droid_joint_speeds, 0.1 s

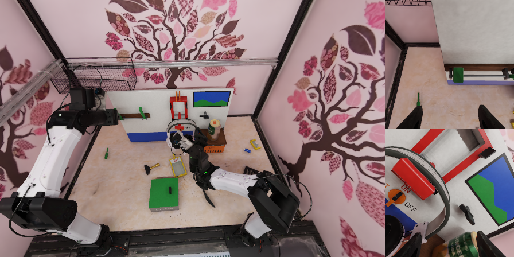R joints 43 90 46 43 43 -51, 396 -86 248, 100 2 -1, 2 -62 78, 63. L joints -2 95 107 -54 -2 -2, 448 293 328, 75 2 -66, 2 -100 -2, 63. Camera -73 -51 817, 66 -4 -75, -5 -100 1

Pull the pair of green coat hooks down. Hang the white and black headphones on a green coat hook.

[-0.01, 0.00, 0.00, -0.02, -0.01, 0.04, 0.37, -0.01, 0.08, 0.18, 0.06, -0.03, -0.03, 0.37]
